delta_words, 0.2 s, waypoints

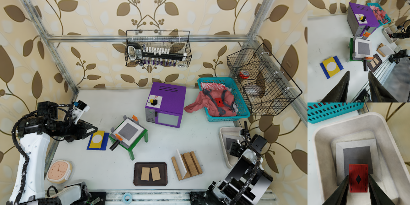R 448 865 366, 16 83 53, 95 2 -31, 39. L -280 624 364, 61 67 41, 75 -34 -56, 40. Camera 907, -1 78 63, 100 1 0

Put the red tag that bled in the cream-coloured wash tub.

R right 13 up 2 away 18 tipaway 6 ccw 2 tipright 3 close 13 L right 0 open 1
